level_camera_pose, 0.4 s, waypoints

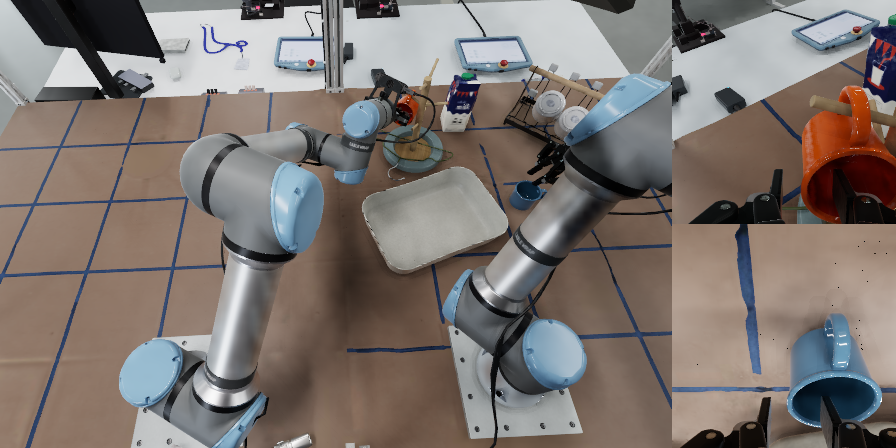R 565 859 659, -51 86 -2, 5 0 -100, 38. L 153 751 833, 36 56 75, 86 12 -50, 38. Camera 940, -2 86 51, 100 2 0
R641715415449586498505500400038 L538688458536556575586512450038

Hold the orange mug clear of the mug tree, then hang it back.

L540690461536556575586512450038
